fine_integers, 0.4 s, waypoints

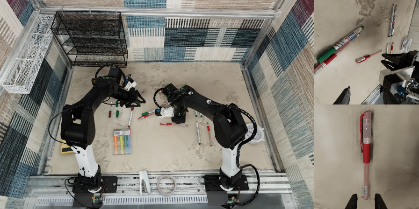R 303 -92 59, -1 -2 -100, 100 -10 -1, 23. L 365 100 136, -2 -75 -66, 2 -66 75, 41. Camera -142 30 980, 51 -2 -86, -2 -100 1
30272,-9214,5913,23243,21074,-287,2297,36494,9979,13580,22952,108,-285,4128

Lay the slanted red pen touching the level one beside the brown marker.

30262,-9071,1468,23055,21279,-305,2358,36484,9981,13578,22954,111,-292,4140
